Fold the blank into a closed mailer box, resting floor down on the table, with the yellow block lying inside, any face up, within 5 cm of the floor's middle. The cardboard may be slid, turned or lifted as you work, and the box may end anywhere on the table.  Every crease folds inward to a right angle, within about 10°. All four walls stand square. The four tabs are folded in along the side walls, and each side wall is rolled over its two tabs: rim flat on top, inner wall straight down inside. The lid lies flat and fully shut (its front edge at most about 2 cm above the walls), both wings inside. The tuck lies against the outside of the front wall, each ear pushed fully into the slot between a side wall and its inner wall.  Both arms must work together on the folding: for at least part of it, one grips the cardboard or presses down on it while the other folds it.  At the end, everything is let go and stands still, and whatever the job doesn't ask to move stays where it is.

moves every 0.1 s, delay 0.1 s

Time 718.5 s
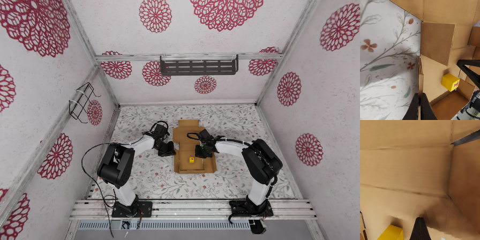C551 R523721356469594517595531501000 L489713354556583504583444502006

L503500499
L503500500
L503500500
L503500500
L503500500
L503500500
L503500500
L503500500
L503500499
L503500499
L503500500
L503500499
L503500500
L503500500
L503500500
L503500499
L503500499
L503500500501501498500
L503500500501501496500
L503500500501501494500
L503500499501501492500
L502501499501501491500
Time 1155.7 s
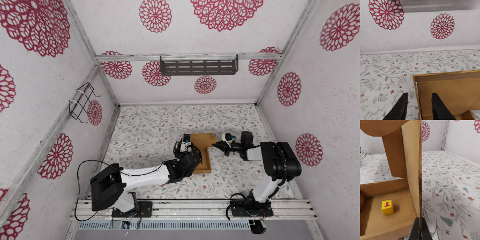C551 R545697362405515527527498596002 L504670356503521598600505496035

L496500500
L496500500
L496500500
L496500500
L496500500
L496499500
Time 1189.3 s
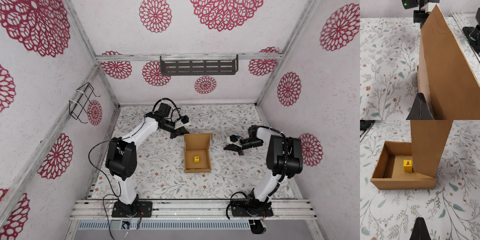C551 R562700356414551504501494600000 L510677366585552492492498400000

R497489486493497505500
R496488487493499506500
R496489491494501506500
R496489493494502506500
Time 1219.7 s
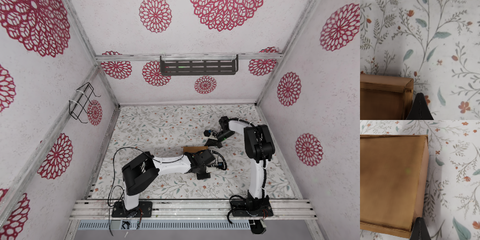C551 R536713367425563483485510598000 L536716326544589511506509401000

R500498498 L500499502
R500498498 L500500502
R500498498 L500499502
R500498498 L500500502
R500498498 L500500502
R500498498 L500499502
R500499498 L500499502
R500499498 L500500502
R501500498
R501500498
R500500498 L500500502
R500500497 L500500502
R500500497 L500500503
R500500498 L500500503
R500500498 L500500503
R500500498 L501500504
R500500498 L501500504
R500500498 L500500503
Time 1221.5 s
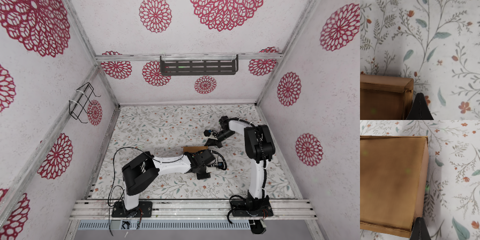C551 R536713367425563483486509598000 L536716326545589511506509401000

R500500498 L500500503
R500500498 L500499503
R500500498 L500499503
R500500498 L500499503
R500500498 L500499503
R500500498 L500499503
L500499503
R500500498 L500499503
L500499503
L500499503
L500500503
L500499503
L500499503
L500500502
L500500502
L500499502
L500500502
L500500503
L500500503
L500500503
L500500504
L500501504
L500501504
L500501504
L500501504
L500501504
L500501504
L500501504
L500501504
L500500504
L500500504
L500500504
L500500504
L499500504
L499500504
L499500504
L499500504
L499500504
L499500504
L499500504
L499500504
L499500504
L500499503
L500499503
R500500500 L500498502
L500497502
L501496501
L501495501
R500500501 L501495501
L501495501
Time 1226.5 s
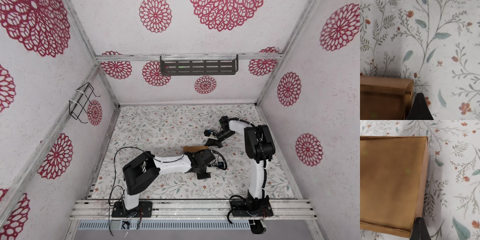C551 R536713367425563483486510598000 L536716326545589510505509401000

R499500503 L501495499
R499500505 L501495498
R499500507 L501495497
R499500509 L501495495
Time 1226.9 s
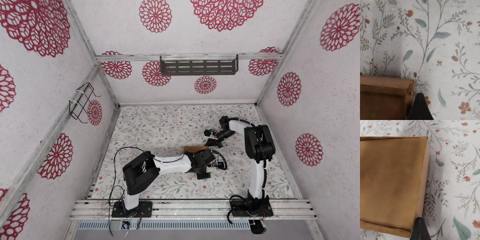C551 R536712367425563482486511598000 L536716326544589510505508400000

R499502510 L501495494
R499504511 L501495492
R499506513 L501494490
R499507516503500500500 L501494487
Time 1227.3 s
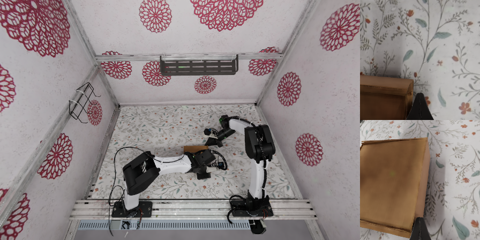C551 R536710367425563481486513598000 L536716326544589511506509401000

R499508518504500500500 L500493485
R500508520505500500500 L500492482
R500508520506500500500 L500493482
R500508520507500500500 L500493482498502498500
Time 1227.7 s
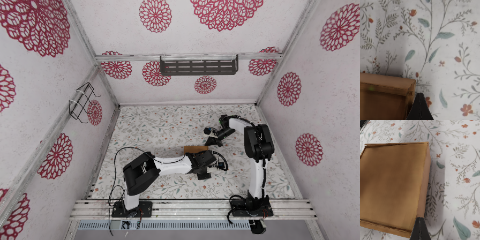C551 R536710367425563479486516598000 L536716327543589514507512401000

R500509520508500500500 L500493481497502498500
R500509520508500500500 L499493481497502498500
R500509520508500500500 L499493481497502498500
R500509520508500500500 L499493481497502498500
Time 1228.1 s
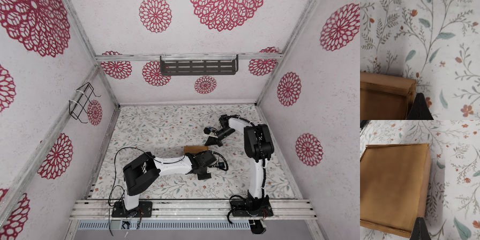C551 R536710367425562478486517598000 L536716327543589515508512401000

R500510520508500500500 L499493481497503498500
R500510520508500500500 L499493481497503498500
R500509519508500500500 L499493480497503498500
R501509519509500500500 L499493480497503498500
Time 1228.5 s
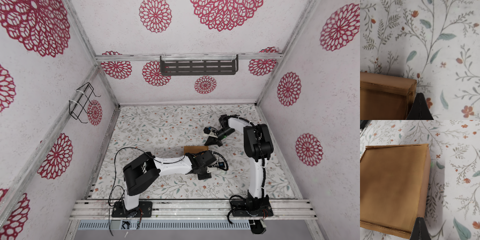C551 R536710367425562478486518597000 L536716327543589515508513401000

R501509519509500500500 L499494480497503498500
R501509519509500500500 L498494480497503498500
R501509519509500500500 L498494479497503499500
R501509519509500500500 L498494479497503499500
R500508517509500500500 L498494479496503499500
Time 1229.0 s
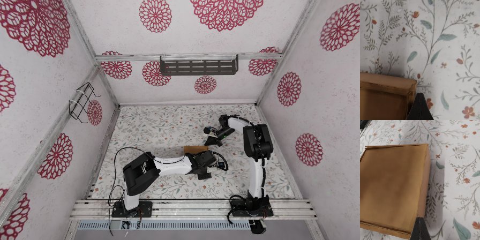C551 R535710367424562478486518597000 L537716327544589516509513401000

R500505516509500500500 L498494478496503499500
R500503514509499500500 L498494477495504499500
R500502513508499499500 L497495476495504499500
R500502513508499499500 L497495476495504499500
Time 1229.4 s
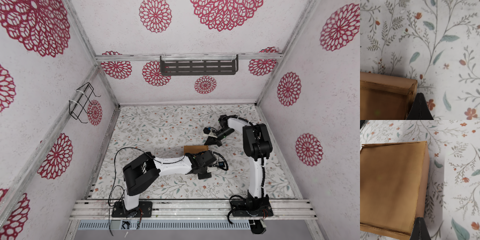C551 R535711368424562478486518597000 L537715328544588518509515402000

R500502513508499499500 L497495476494504499500
R501502512508500499500 L497496475494504500500
R501502512508500499500 L496496474494504500500
R501502512508500499500 L496496474494504500500
R500502511508500499500 L496496474494504500500
R500502511508499499500 L496496474493504500500
R501502511508499499500 L496496474493504500500
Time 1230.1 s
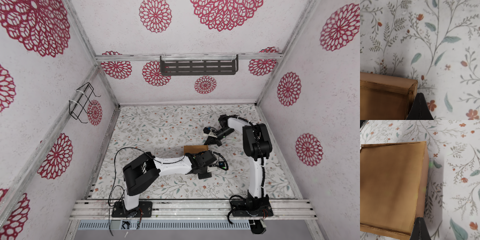C551 R535711369424562479486517598000 L537715328544588519510516402000

R501502512508500499500 L496497477494504500500
R501502512507500499500 L495499477494504501500
R501502511507500499500 L495500477494504501500
R501502511507500499500 L495501478494504501500
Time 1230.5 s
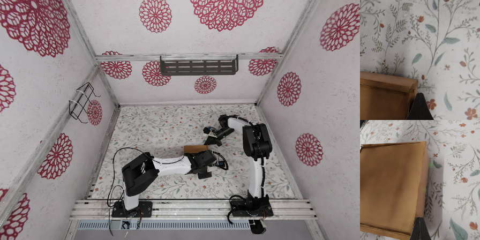C551 R535711369424562479486517598000 L537714328545587519510516402000

R501502511507500499500 L495500478494504501500
R500502511507499499500 L495500478494504501500
R500502511508499499500 L496500478494504501500
R501502511507500499500 L496500478494504501500
R501502511507500499500 L496500478494504501500
R501502511507500499500 L495500478494504501500
R500500500500500500500 L500500500500500500500
L500500500
hold
R500500502 L502500496
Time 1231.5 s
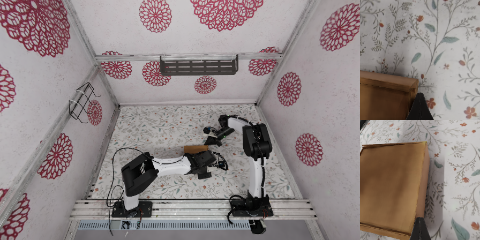C551 R535711368424562478486518597000 L537714328545587519510516402000

R500500503 L502500496
R500500505 L502500493
R500500508 L502500490
R500500511 L502500487
R499500514 L501500485
R499500512503500500500 L500501486
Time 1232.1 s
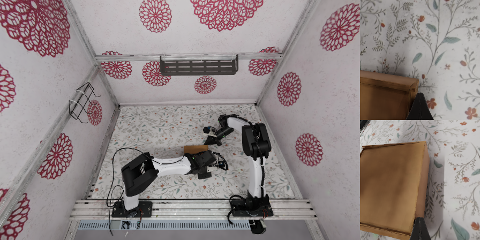C551 R535711369425561477486520597000 L537714328545587520511517402000

R500499510504500501500 L500501486
R500499507504500501500 L499500488497502500500
R500499508505500501500 L500500488497502500500
R500500508505500501500 L500500488497502500500
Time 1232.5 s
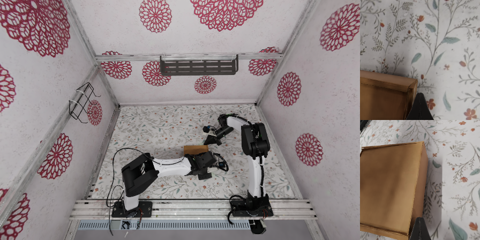C551 R535711369425561476486521597000 L537714328544587521511518402000

R500500508505500501500 L500500488497502500500
R500500508505500501500 L500500488497502500500
R500500508505500501500 L500500488497502500500
R500500508505500501500 L499500489497502500500
R500500508505500501500 L498500491
R500500508505500500500 L498500494
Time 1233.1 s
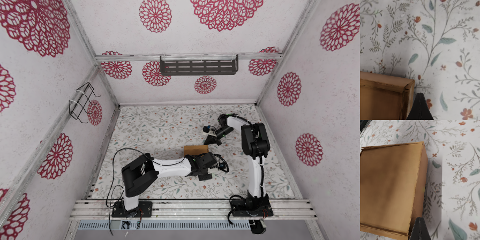C551 R535711370425561476486521597000 L537714327545587520511517402000

R500500506504500500500 L498500495
R501499506503500500500 L498501493
R501499507 L498500492
R501498508 L498500490
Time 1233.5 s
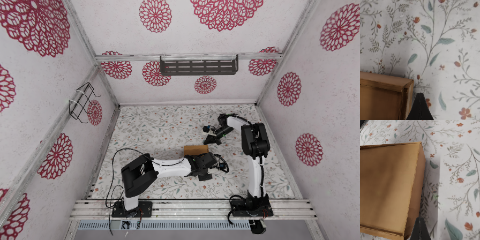C551 R535712371424561478486518597000 L537714326545587520511517402000

R501499508 L497500490
R502500506 L497500490
R502500505 L497500490
R503500504 L497500490
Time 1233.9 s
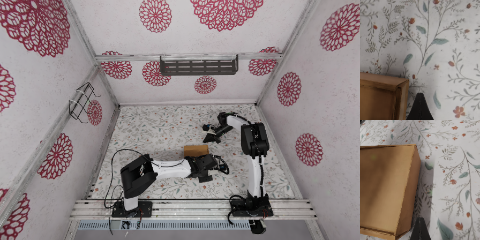C551 R534711374424562479486516598000 L538713324546587519510516402000

R503500504 L496501491
R503500502 L496501494
R503501500 L496501496
R503501498 L496501497
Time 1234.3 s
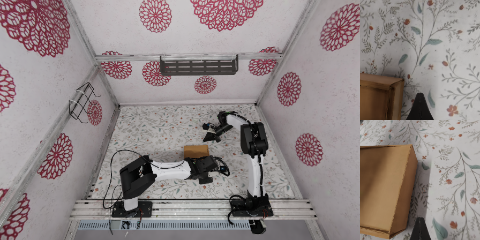C551 R534711375424562479486516598000 L538713322546587518510515402000

R502501498 L496501497
R502501498 L496502497
R502501498 L496502497
R502501498 L496502498
R502501498 L497501498
R502501498 L497501498
R502501499 L497501498
R502501499 L497501498
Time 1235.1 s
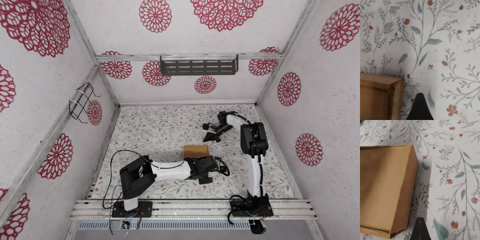C551 R534711375424561479486516598000 L538713322546587518510515402000

R502501500 L497501498
L497501498
L498501498
hold
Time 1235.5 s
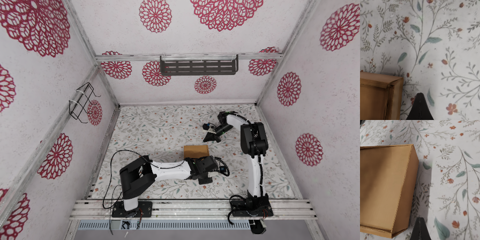C551 R535711375424561479486517598000 L537713321545587518510515402000

hold
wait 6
R496501499501499499500 L498492500499502500500
R491502499501498499500 L497484500497503500500
R487502499501497499500 L496476500496505500500
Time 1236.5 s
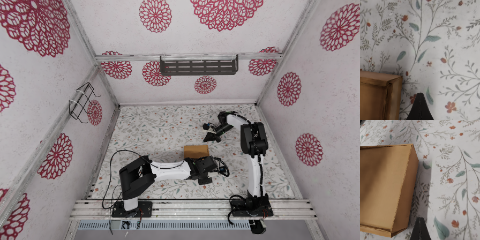C551 R535711375424561479486517598000 L536713321544588517509515401000

R484503499502496499500 L499471500495507500500
R482503498502496499500 L498476509499504503500
R481504497502496499500 L494484516503502506500
R486503497502498500500 L490494520506500510500
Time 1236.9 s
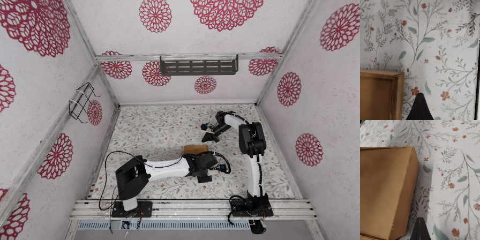C551 R532711375425562477483516597000 L536706320544589513505512401000

R490503496 L488499523508498512500
R493503494 L488500527509497513500
R494503491 L488504528509497514500
R494499493 L490509523506498512500
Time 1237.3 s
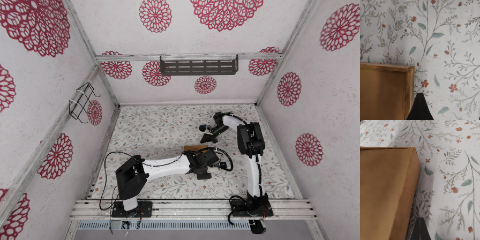C551 R530713374425562476482516597000 L533703324537591519505519402000

R494495497 L489510521506498512500
R494492499503499500500 L490509520506498511500
R495491499 L492507521506498510500
R495491499 L495506519505498508500
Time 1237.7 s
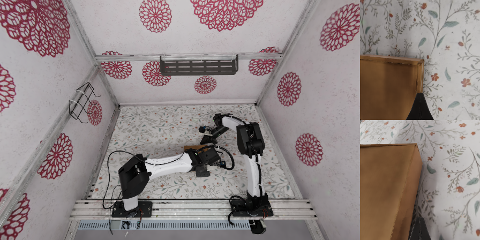C551 R530715373426562475482517597000 L530703328528592525505525403000

R495491499 L496510516503499507500
R495491499 L498513513501499505500
R495491499 L499513511501499504500
R495491499 L500514511501499503500
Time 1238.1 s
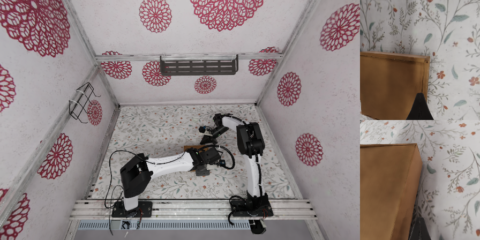C551 R529715372426562475482517597000 L529704330525593528505528404000

R495491499 L500515511
R497491500 L500515511
R499492501 L500515510
R500495501 L499515509500500503500
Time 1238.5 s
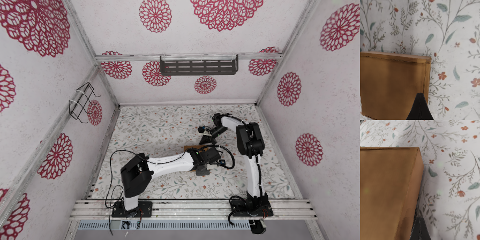C551 R528714372426562475481516597000 L529704331525592529505528404000

R500497501 L499515509500500504500
R500497501 L498515508500500504500
R500497501 L498515508500500503500
R500497501 L499513508
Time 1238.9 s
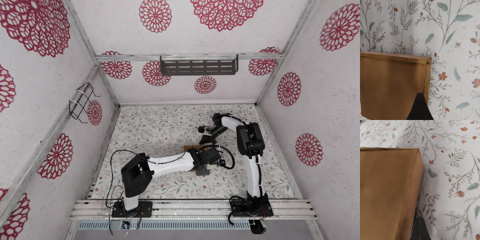C551 R528713372426562475481516597000 L530705331525593529505528404000

R500497501 L499513508
R500497501 L499513508
R500498501 L499512509
L499512508500499503500
L498513508500499503500
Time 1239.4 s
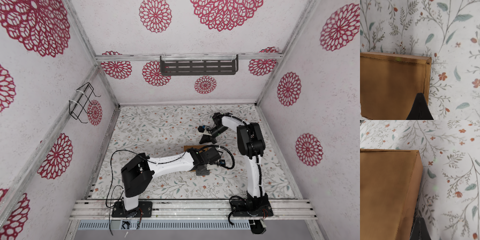C551 R528712372426563476481515597000 L530705331525593529505528404000

L499513508500499503500
L499513508500500503500
L499513508500500503500
L498513508500499503500
L499513508500499503500
L499513508500499503500
L499512508500500503500
L499513508500500503500
L499513508500499503500
L499513508500499503500
L499513508500499503500
L499512508500499503500
L499513508500499503500
L499513508500499503500
L498510509500499503500
L497506511500499503500
L497504512501498503500
L497504511501498503500
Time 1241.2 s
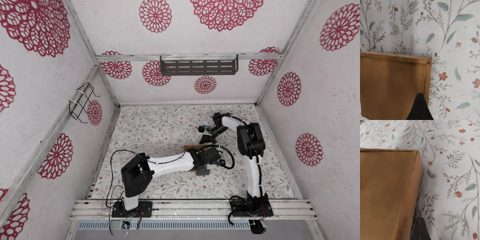C551 R528713372426563476481515597000 L529705332524593529505528404000

L499504510
L500504509
L500504509
L501504509
L500504509
L501504509
L501504509
L501504509
L501504509
L501504509
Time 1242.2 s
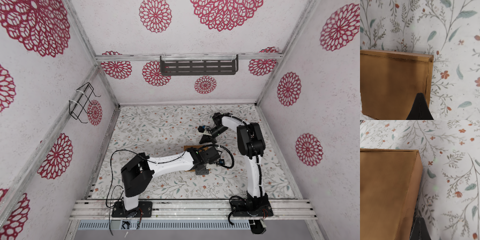C551 R528713372426563476481515597000 L529705332523593529506529404000

L500504508
L499505505
L499503502
hold
